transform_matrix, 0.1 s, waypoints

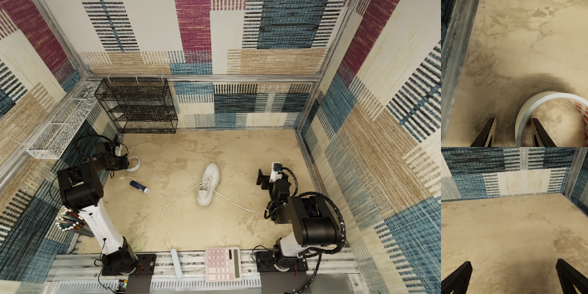R 364 -309 99, 97 -3 -25, -4 -100 -5, 93. L 483 474 17, 54 7 -84, 14 -99 1, 41. Camera -113 -64 884, 63 -1 -78, -2 -100 -1
right matrix: 0.245 -0.039 0.969 0.364 -0.054 -0.998 -0.027 -0.309 0.968 -0.046 -0.247 0.099; gripper: 0.093
left matrix: 0.830 0.139 0.540 0.483 0.123 -0.990 0.067 0.474 0.544 0.011 -0.839 0.017; gripper: 0.041

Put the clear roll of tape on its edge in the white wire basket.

left matrix: 0.819 0.144 0.555 0.484 0.121 -0.990 0.078 0.474 0.561 0.004 -0.828 0.016; gripper: 0.040
